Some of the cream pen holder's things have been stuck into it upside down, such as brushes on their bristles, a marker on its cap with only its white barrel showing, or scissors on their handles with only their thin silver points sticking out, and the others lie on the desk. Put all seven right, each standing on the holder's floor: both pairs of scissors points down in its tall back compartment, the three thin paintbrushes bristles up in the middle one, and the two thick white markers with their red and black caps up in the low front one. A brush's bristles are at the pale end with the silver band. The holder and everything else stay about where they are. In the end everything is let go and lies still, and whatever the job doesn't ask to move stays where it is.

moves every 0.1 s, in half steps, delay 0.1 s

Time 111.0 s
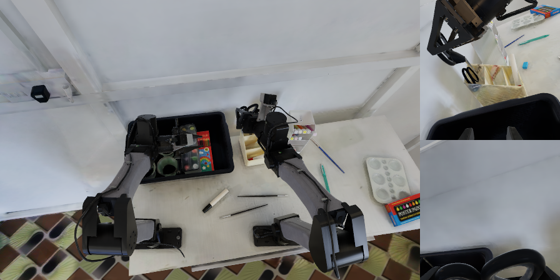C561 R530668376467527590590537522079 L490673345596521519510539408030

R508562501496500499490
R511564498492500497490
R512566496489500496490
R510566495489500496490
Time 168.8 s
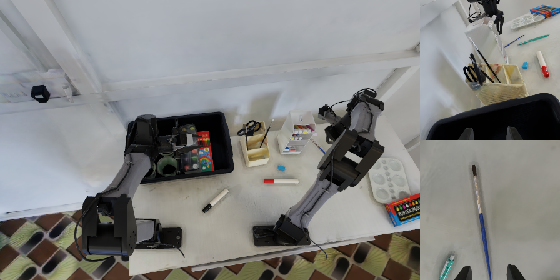C561 R621705364504600507589493545031 L490673345596521519510539408030

R492550468464494501500
R492548468464494501500
R493546470464494501500
R491548470464494501500
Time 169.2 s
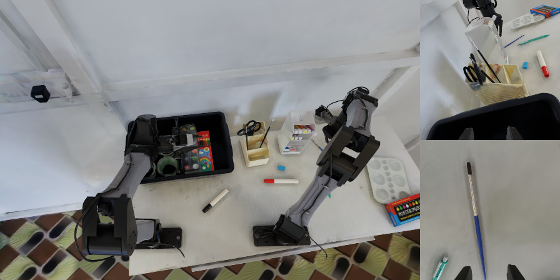C561 R622708365509600499588493548031 L490673345596521519510539408030

R489544465468496502500
R487540462471498505500
R487534462475498506500
R487534462477500507500
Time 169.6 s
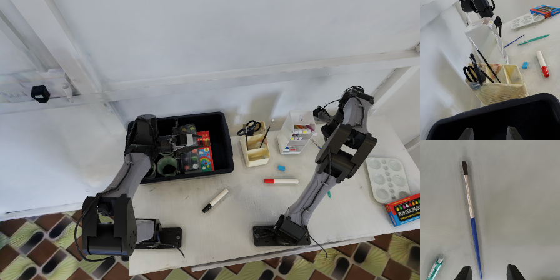C561 R622710366512599495587492549031 L490673345596521519510539408030

R485534463476500509500
R485534463476500509500
R486530468480500508500
R489518477485500506500
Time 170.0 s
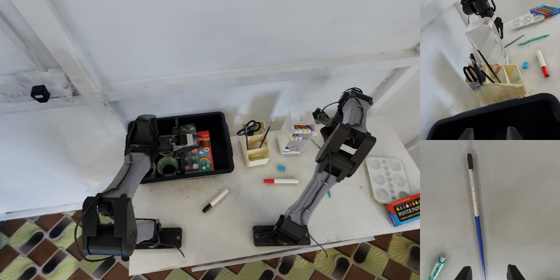C561 R622712363510599489587497550031 L490673345596521519510539408030

R492506485493500502500
R494502492
R496504494
R497504497
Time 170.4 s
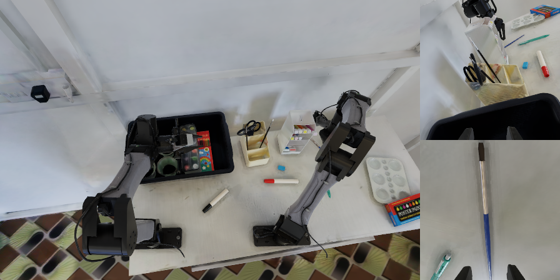C561 R621713361509599485586500550031 L490673345596521519510539408030

R497504497
R499502497
hold
hold
hold
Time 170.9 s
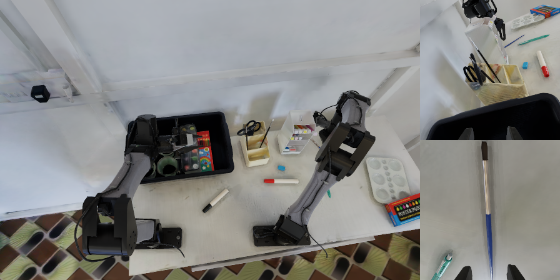C561 R621714361509598485586500550031 L490673345596521519510539408030

R497514501500498500500
R497528503500496500500
R497538508502494501500
R503538516505494497500
R508534522507494498500
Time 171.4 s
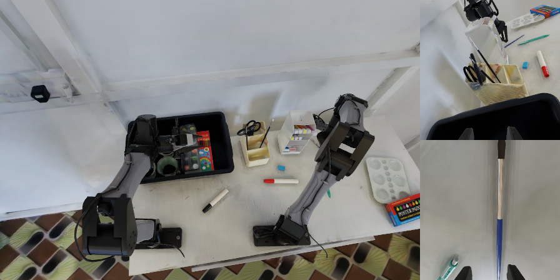C561 R619717359507598482586503551031 L490673345596521519510539408030

R510532520507496498500
R510528520507496498500
R507526517507496498500
R508526515507496498500
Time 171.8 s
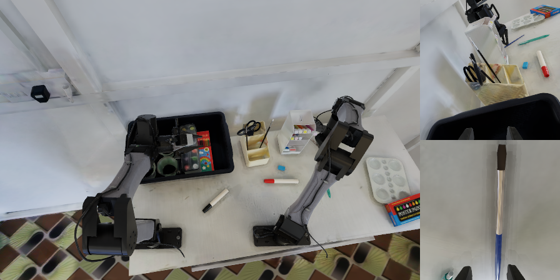C561 R619721360507598482586503552031 L490673345596521519510539408030

R508526515505498497500
R507524517505498497500
R509518518507498498500
R508512515505498497500
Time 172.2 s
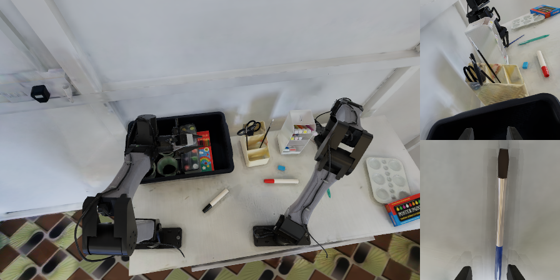C561 R619723360507598482585503552031 L490673345596521519510539408030

R508508515505498497500
R506508513505498497500
R508508513505498497500
R506506513
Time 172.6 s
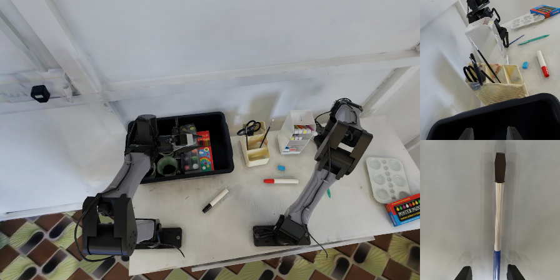C561 R619724360508598483585502552031 L490673345596521519510539408030

R504506508
R503502505
R501498503
hold
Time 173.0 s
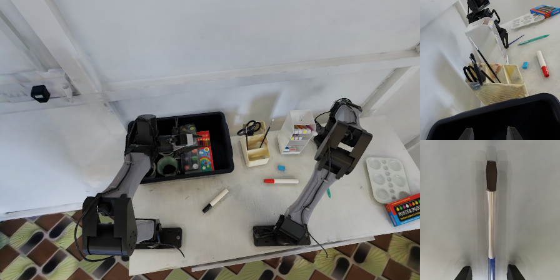C561 R620725361508598484585501553031 L490673345596521519510539408030

R501498503
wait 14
R501498503502500501468
R501498503502500501468
R497498497499500502487
R497498495
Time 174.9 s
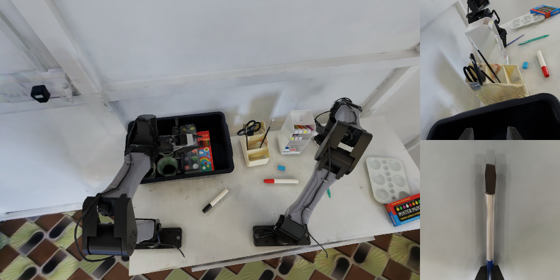C561 R621725362510598485585499553005 L490673345596521519510539408030

R497498495
R496498494
R496498494
R497498495
R497498495
R497498495
R495498496
R495498496
R495498496
R497498495
R497498497
R495498496
R495498496
R497498497
hold
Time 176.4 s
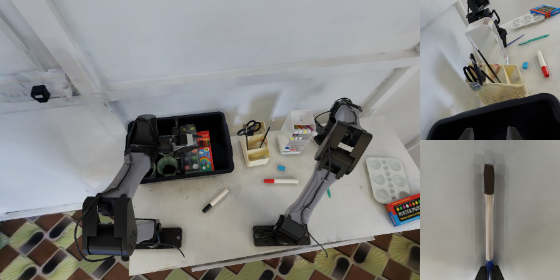C561 R620725362509598485585501553005 L490673345596521519510539408030

hold
R505498504
R505498504
R505500504
R505500504
R505500504
R505500504
R505500504
R505498504
R505498504
R505500504
R503500503
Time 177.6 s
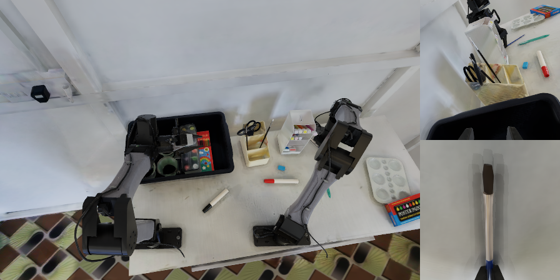C561 R620725361508598484585502553005 L490673345596521519510539408030

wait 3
R501488503
R501476503
R498436499508504503496
R495398496515508505496
R485364489528514511496
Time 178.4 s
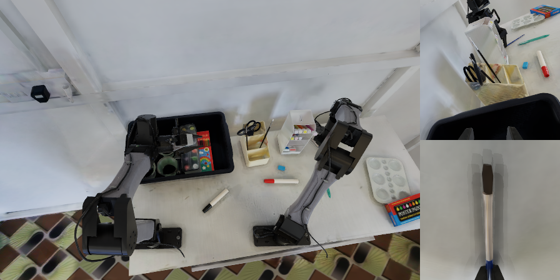C561 R620723361508599485585501553005 L490673345596521519510539408030

R477346480538518519496
R468356468542522525496
R456380460542522531496
R440404459541518535496
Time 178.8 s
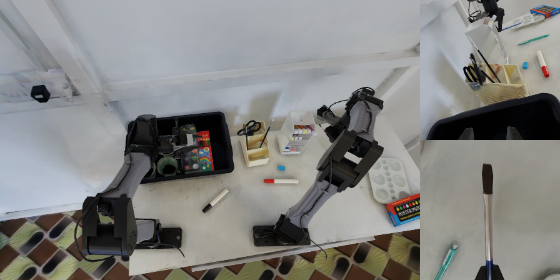C561 R620700360506600507588492547005 L490673345596521519510539408030

R434412465542516537496
R427410471545514536496
R426406475549514536496
R418406479551510536496
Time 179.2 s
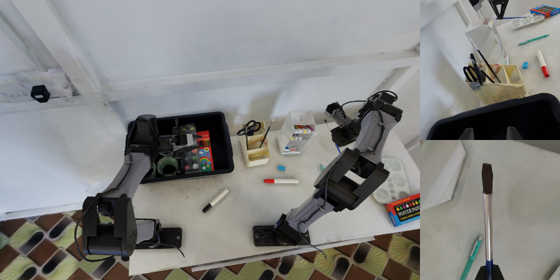C561 R612686354495596528592493538005 L490673345596521519510539408030

R415408484553508537496
R405412493552504539496
R397416499552502541496
R396428514547498541496
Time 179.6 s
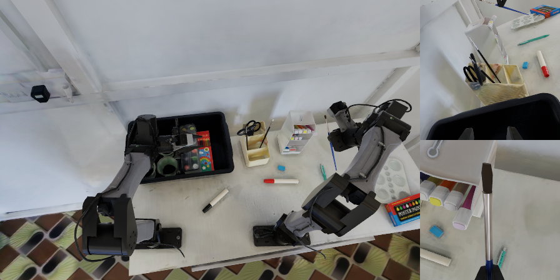C561 R600673349485586549594497534005 L490673345596521519510539408030

R399438523542494539496
R410448529536492537496
R406456534533490534496
R404460535533488534496
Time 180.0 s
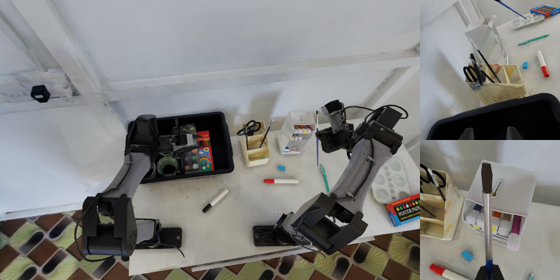C561 R586666349472573562593505536005 L490673345596521519510539408030

R413462532530488529496
R418464536532488525496
R421468541532486523496
R423474542533486522496
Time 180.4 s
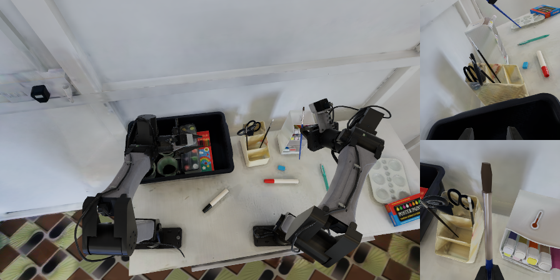C561 R573664352461563567590511542005 L490673345596521519510539408030

R433474541534488518496
R442472540535490516496
R444470540535488514496
R440470539538488513496
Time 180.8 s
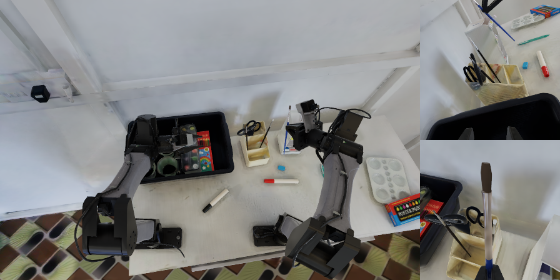C561 R562665356453553571587513548005 L490673345596521519510539408030

R439470537538488513496
R454466529533490509496
R462460525533492509496
R465460522531492508496
